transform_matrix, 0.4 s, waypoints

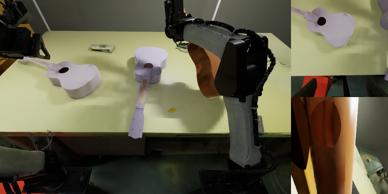R 591 -206 269, 76 -60 -25, -27 -64 72, 20. L 278 348 311, 50 1 -87, 1 -100 0, 80. Camera -85 -3 553, 65 1 -76, 2 -100 0
right matrix: 0.590 -0.267 0.762 0.591 0.483 -0.640 -0.597 -0.206 0.647 0.720 -0.249 0.269; gripper: 0.020
left matrix: 0.867 0.006 0.499 0.278 0.003 -1.000 0.007 0.348 0.499 -0.004 -0.867 0.311; gripper: 0.080

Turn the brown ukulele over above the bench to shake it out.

right matrix: 0.221 -0.313 0.924 0.623 0.173 -0.920 -0.353 -0.272 0.960 0.238 -0.149 0.409; gripper: 0.000
left matrix: 0.867 0.005 0.499 0.278 0.003 -1.000 0.005 0.348 0.499 -0.003 -0.867 0.311
